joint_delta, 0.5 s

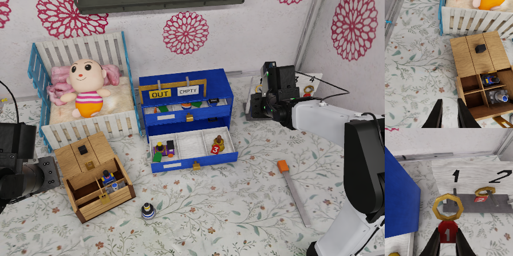R joints 2 96 61 -5 6 5, 463 -310 133, 77 -8 -64, -11 -99 0, 21. L joints -12 66 51 -41 -13 -19, 299 274 162, 60 10 -79, 17 -98 1, 21. Camera -119 2 745, 65 -12 -76, -18 -98 0

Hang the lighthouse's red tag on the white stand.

R494498492529512500488 L500500500500500500501
